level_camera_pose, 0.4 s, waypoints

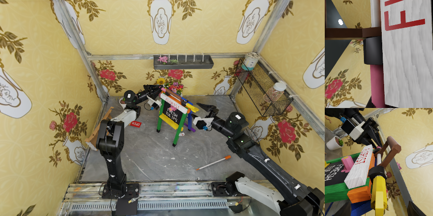R 162 519 427, -72 -1 69, 31 -90 32, 66. L -15 517 598, 91 -27 32, 18 95 27, 16. Camera 889, -1 76 65, 100 1 0
R540630357428499569531410532066 L496629400591473532518595527016

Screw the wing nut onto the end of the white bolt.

R540630357428499569532411532056 L496629400591473533518595527014
